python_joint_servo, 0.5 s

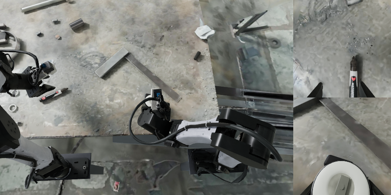R joints 64 95 29 16 40 44, 239 -53 33, 79 16 -59, 14 -99 -9, 66. L joints 26 100 64 -49 34 89, 329 358 79, 31 -46 -83, -89 -45 -9, 49. Camera -35 -13 881, 34 -2 -94, -4 -100 1
right.servo_j([1.116, 1.656, 0.498, 0.273, 0.697, 0.775])
right.gripper.move(0.066)
left.servo_j([0.452, 1.748, 1.122, -0.857, 0.592, 1.560])
left.gripper.move(0.049)

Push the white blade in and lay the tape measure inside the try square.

right.servo_j([1.149, 1.802, 0.454, 0.506, 0.847, 0.708])
right.gripper.move(0.055)
left.servo_j([0.483, 1.803, 1.106, -0.906, 0.557, 1.634])
left.gripper.move(0.050)
